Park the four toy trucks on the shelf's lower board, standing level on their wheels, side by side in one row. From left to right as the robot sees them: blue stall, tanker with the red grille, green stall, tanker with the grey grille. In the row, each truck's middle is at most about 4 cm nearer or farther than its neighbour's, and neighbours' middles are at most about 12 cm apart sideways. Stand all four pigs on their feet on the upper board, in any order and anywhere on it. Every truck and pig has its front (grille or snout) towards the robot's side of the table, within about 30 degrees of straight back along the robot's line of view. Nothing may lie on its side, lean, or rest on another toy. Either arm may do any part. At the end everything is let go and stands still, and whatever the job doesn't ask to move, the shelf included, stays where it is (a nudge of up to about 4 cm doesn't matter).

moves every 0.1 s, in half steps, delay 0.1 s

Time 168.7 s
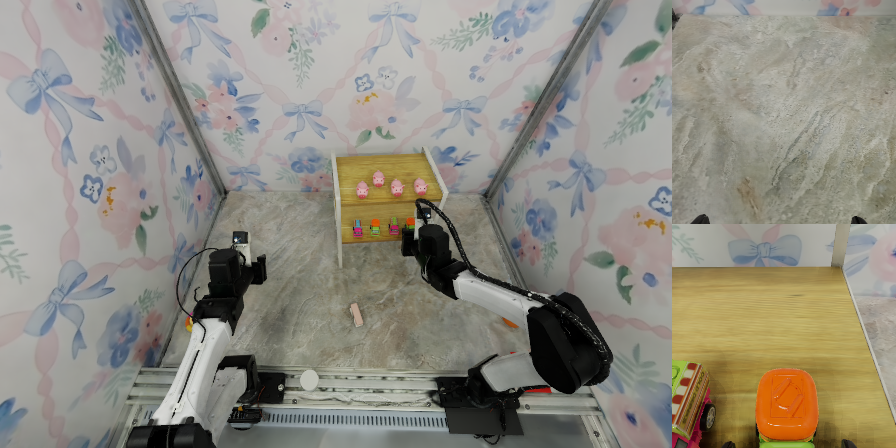C551 R561674384496540592600500504048 L441673361503550586600500497063

R503462431
R502458416
R504464411
R502478410496504500500
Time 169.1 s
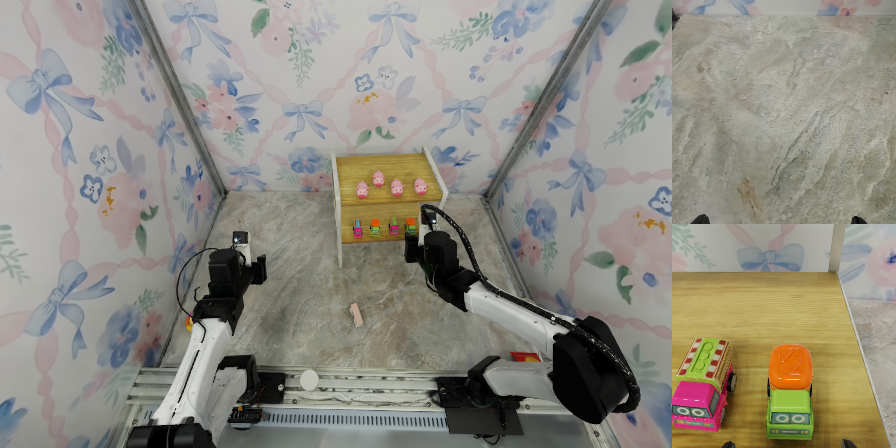C551 R560667375494537593600500506048 L441673361503550586600500497063

R498490411493504499500
R502502436492506497500
R500508445492508497510
R499512452492508497510
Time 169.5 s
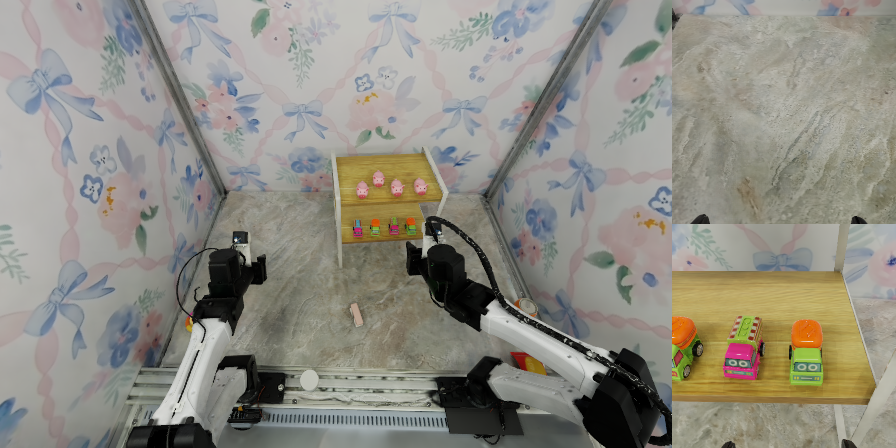C551 R558662363493536593600501508050 L441673361503550586600500497063

R492510453492506497505
R498504460495508498505
R500502465496508500505
R501500471497508499500
